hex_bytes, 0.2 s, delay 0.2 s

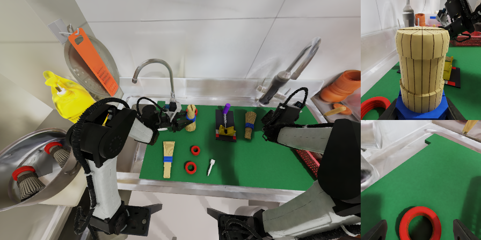R 475 499 321, 68 50 53, 62 0 -79, 74. L 27 462 324, 98 2 20, 20 -1 -98, 47. Camera 556, -3 83 56, 100 3 0

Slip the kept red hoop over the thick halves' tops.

7E0803823800800800361800800800800800800FFF
